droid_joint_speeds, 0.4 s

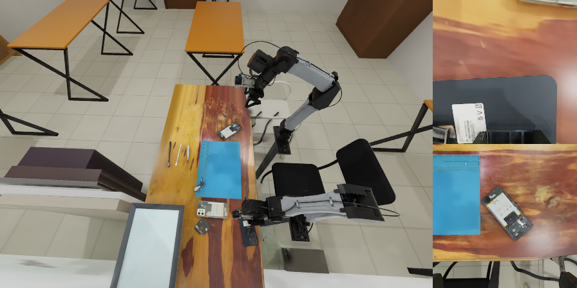R joints -13 78 97 -85 -5 -12, 273 -277 307, 43 -1 -90, -1 -100 0, 92. L joints -1 79 31 -26 -3 -8, 244 236 14, 28 5 -96, 14 -99 -2, 37. Camera 399 325 881, 2 -50 -87, -100 -5 0

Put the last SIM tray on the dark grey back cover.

[0.00, 0.00, 0.00, 0.00, 0.00, 0.00, 0.00, 0.04, 0.01, -0.07, 0.09, 0.02, 0.03, 0.65]
